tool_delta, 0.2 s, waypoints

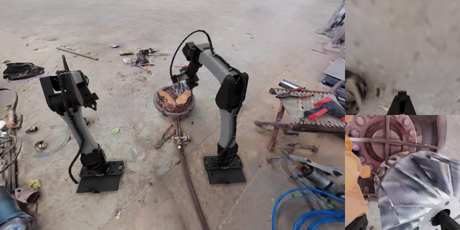R 101 496 682, -15 94 30, -40 -33 85, 88. L -483 653 603, 0 100 5, 77 -3 64, 9. Camera 715, 3 76 65, 100 -3 0

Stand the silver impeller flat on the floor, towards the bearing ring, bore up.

R495502518499500501501 L493470481491508504493
